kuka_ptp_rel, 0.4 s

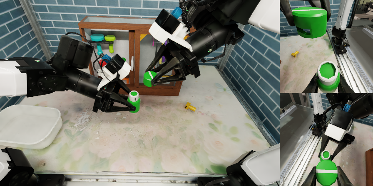R joints 31 80 87 -76 -55 -70, 161 -48 323, -25 81 -53, 94 33 8, 34. L joints -39 68 45 -11 55 29, 149 2 238, -16 -93 -33, -99 17 1, 34. Camera -118 -12 522, 74 -2 -68, 1 -100 3

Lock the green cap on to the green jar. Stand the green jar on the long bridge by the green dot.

R: PTP_REL {A1 4.80, A2 -0.43, A3 -2.25, A4 7.29, A5 1.94, A6 7.60}
R: GRIP(0.0)
L: GRIP(0.0)
